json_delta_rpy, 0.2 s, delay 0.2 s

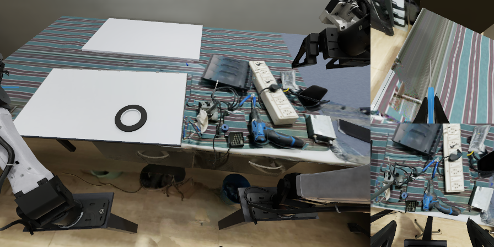R 274 -351 320, 48 2 -88, 0 -100 -3, 92. L 434 724 118, 6 70 -71, 96 15 23, 7. Camera -82 -1 561, 59 -5 -81, -4 -100 3

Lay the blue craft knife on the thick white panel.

{"left": {"position": {"x": -1.6, "y": -45.1, "z": -3.5}, "rotation": {"roll": -3.1, "pitch": -0.5, "yaw": 4.0}, "grip": 0.00}}
